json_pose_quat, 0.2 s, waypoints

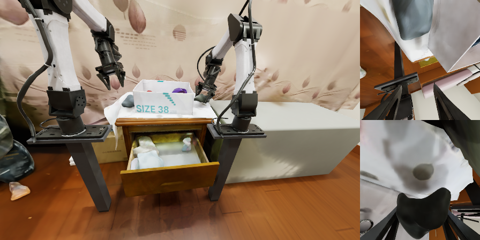R 295 -228 293, -28 38 -88, -73 -68 -6, 67. L 211 220 379, -39 -26 -88, -9 -94 32, 59. Camera -410 9 548, 86 -14 -49, -13 -99 7
{"right": {"position": [0.295, -0.228, 0.293], "rotation": [0.125, -0.891, 0.382, 0.211], "gripper": 0.067}, "left": {"position": [0.211, 0.220, 0.379], "rotation": [0.150, 0.967, -0.075, -0.192], "gripper": 0.059}}

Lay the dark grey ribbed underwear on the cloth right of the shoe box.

{"right": {"position": [0.291, -0.222, 0.283], "rotation": [0.132, -0.881, 0.387, 0.238], "gripper": 0.063}, "left": {"gripper": 0.060}}
